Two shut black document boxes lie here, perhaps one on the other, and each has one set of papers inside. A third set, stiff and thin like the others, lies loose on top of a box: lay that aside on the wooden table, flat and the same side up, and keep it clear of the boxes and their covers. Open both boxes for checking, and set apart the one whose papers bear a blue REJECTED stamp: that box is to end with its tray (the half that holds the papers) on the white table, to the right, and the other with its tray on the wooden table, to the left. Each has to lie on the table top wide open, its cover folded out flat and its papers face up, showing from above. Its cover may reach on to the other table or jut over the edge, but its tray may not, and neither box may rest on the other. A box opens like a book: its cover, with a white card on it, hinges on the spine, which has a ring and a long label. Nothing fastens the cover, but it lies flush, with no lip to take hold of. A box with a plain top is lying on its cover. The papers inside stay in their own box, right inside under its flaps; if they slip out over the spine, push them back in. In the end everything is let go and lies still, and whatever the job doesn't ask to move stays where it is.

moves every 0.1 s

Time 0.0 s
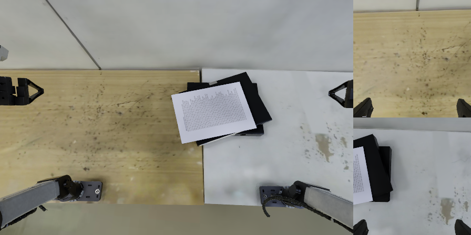C571 R612607299502587548600499497093 L393609306504588547600497495094

R498510503500493500500 L509506511502499497500
R496520505500486500500 L518513522503498495500
R492537510500473500500 L533523540506496490491
R490544514502464500500 L543528554510494487491
R488546518505457500500 L552531561512492484489
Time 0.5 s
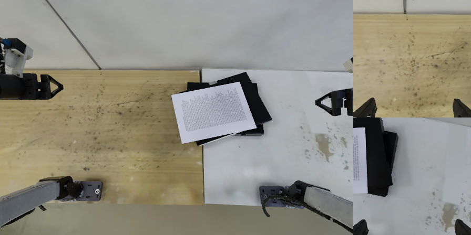C571 R611621299491590542598501519093 L405619314512587548599489496084

R486546521507453500500 L557530563514490481494
R486548523507451500495 L563527557514489479491
R485551522507450501495 L566525551514489477493
R485551521507450501495 L571524540513490474490
R485552519506450502500 L574524532512491472493
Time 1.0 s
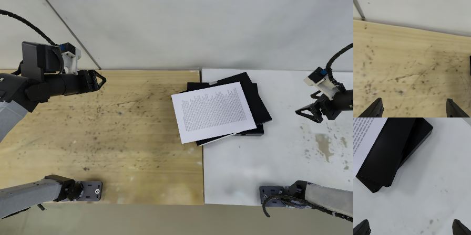C571 R608643306469590530573502568088 L431637328528579555594466501069

R485552518506450502500 L577522520509492471491
R485553515505450503500 L579520513508493469494
R485550512505453503500 L578518500505494468490
R483545511505456503500 L576517491503494466493
R485532510505463503500 L572514479500495465491
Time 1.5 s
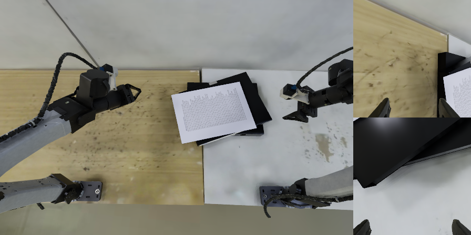C571 R606665312457590510527502596087 L461653323549567555579439504054

R488522509505470503500 L570512471499496464494
R491510505504480503500 L563508461496498463494
R493503501502488503500 L559504454493499462500
R493498498501493503500 L549498452491500464500
R493498498499496503500 L543493452491500465500
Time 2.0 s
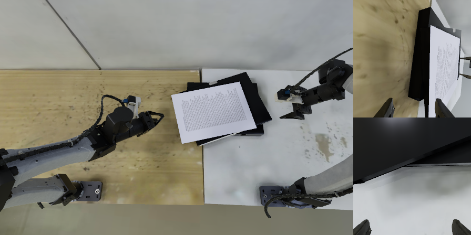C571 R606670314455589506508497600087 L482664303569554547556418512047

R493498497498497503500 L532488463493500470500
R493498497498498503500 L525486474494499475500
R493498497498498503500 L516483491498498481500
R493499496498498503500 L509483501500497487500
R493499496498498503500 L504487505502497492500
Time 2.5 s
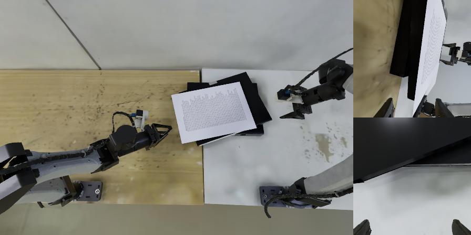C571 R606670315455589506507496600087 L491664290582540541535408520047

R493499496498498503500 L502491504502498495500
R493499496497498503500 L501494503502498497500
R493498496497499503500 L500496502502499498500
R493499495497499503500 L500497502
R494499495497499503500 L500497503
R494499495497499503500 L500497502
R494499495497499503500 L500497502
R494499495497499503500 L500497502
R494499495497499503500 L500497502
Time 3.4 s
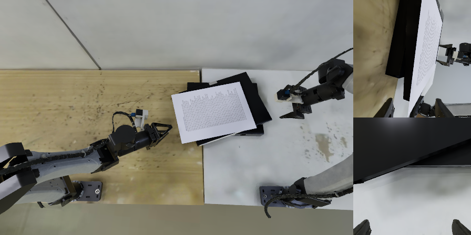C571 R605670315455589506506496600087 L492663290583538542533407520047

R494499496497500503500 L501497502
R496499497498500503500 L501497501
R498499498 L501497502
R499499499 L500497502
L500497502
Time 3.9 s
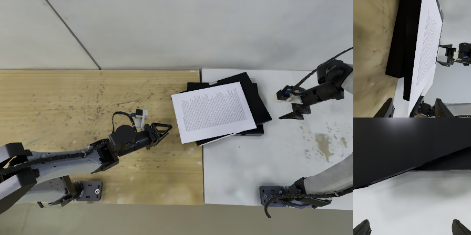C571 R604669314453588505506498600087 L492663290583538542533407520047

L500497502
L501497502
L500497502
L501497501
L501497501
L500497502
L500497502
L500497502
L510499508503499496500
L520501515505498494500
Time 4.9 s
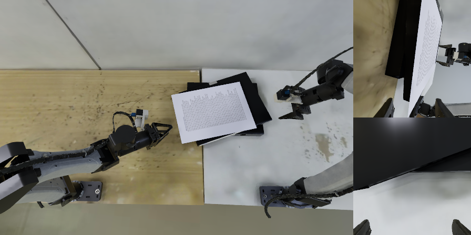C571 R604669314453588504506498600087 L492663290583537542532407519047

L525503517504498494500
L527497518505498493500
L525491516505499494500
L523493514503499496500
L521495513502499498500
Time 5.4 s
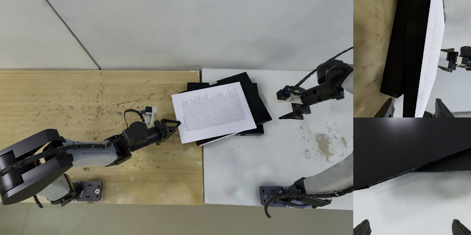C571 R604669314453588504506498600087 L500668296583536543531407519047

L520498512
L513500509501499500481
L507502505500499501481
L502502503500499501490
L502501503
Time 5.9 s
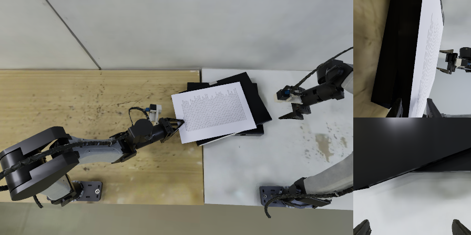C571 R604669314453588504506498600087 L504667298583535543530406519029

L503499503
L503499503
L503499503501499499484
L503499503501499499484
L503499503501499499491
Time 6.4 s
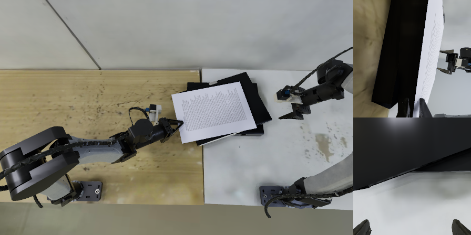C571 R604669314453588504506498600087 L504668298583536543530407519013

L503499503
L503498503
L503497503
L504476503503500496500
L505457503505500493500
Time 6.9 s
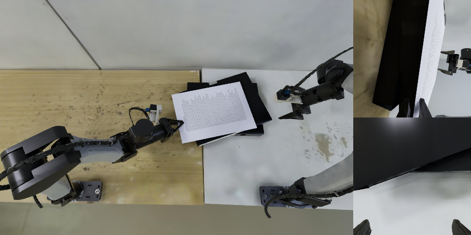C571 R604669314453588504506498600087 L504668298582536544530407519013

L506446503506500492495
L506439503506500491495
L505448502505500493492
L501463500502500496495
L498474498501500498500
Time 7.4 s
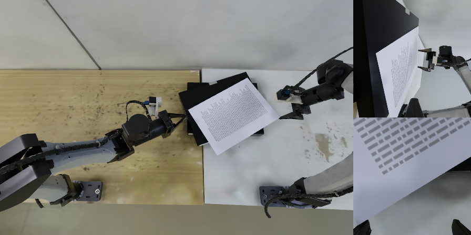C571 R604669314453588504506498600087 L506651299585525546522403514000

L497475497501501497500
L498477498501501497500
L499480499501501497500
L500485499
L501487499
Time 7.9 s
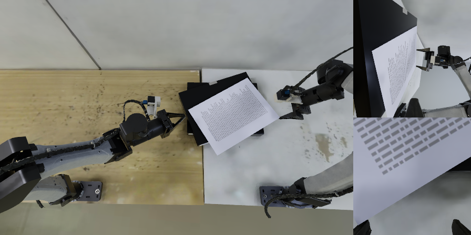C571 R604669314453588504506498600087 L506648299585526546521403514000

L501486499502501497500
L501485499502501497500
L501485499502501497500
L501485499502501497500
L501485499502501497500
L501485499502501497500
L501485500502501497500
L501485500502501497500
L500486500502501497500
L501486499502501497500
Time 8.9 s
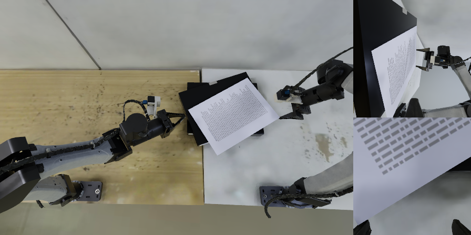C571 R604669314453588504506498600087 L506648299585526546521403514000

L501487499502501497500
L501487499502501497500
L500487500502501497500
L500487500502501497500
L501487499502500497500
L501487499502501497500
L501487499502501497500
L500487500502501497500
L501487499502501497500
L501487499502501497500
L501487499502501497500
L505490492503497497514
L510492485504494496507
L518498472505489494509
L521506468505483493500
L521517467505478494512
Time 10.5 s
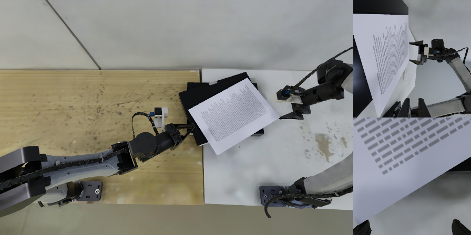C571 R604669314453588504506498600087 L514647286584519550516402510013

L518523470505474495508
L518517473506471493513
L519509474507469489509
L520509470507468488509
L519515466507467490505
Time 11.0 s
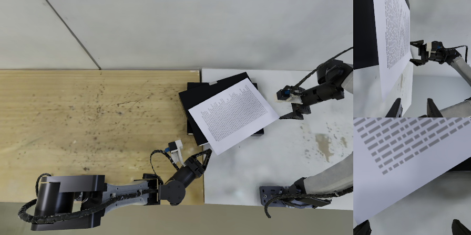C571 R604669314453588504506498600087 L528655266570508570506400506031

L511523478505471493500
L503529492504476496500
L493530507503483500500
L490527515502487502500
L492519512502492503500
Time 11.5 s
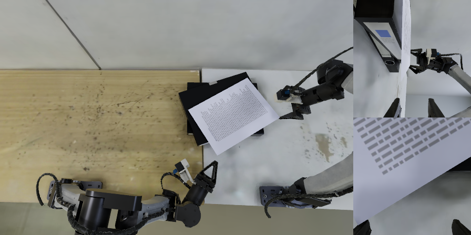C571 R604669314453588504506498600087 L533663260555501583497400503032

L494512509502495503500
L496510507502497503500
L496512506502498504500
L497513505501498505500
L497515505501498506500
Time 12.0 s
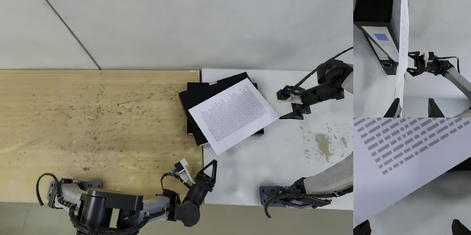C571 R604669314453588504506498600087 L532662260554499584495400503032

L497515505501498506500
L497515505501498506500
L497515505501498506500
L497515505501499506500
L498515505501499506500
L498515505501499506500
L498515505501499506500
L498515505501499506500
L498515505501499506500
L498514504501499506500
L498512502501499505500
L499507500501500503500
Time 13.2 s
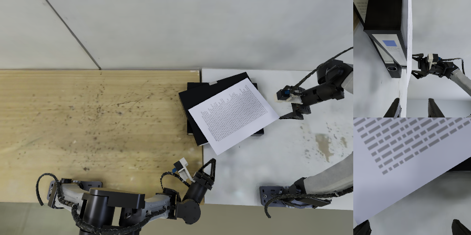C571 R604669314453588504506498600087 L532665262553501585498400502032

L499504500
L499503500
L499502500
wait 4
L505506509501501503500
L510510519501502506500
